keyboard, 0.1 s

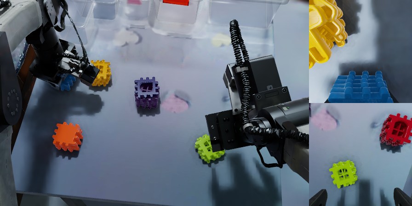R 143 627 295, -8 91 41, 98 0 20, 85. L -248 720 479, 0 100 0, -38 0 -92, 50. Camera 733, -2 87 49, 100 2 0

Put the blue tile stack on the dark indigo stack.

L> d4 r19 s4 q1 x42
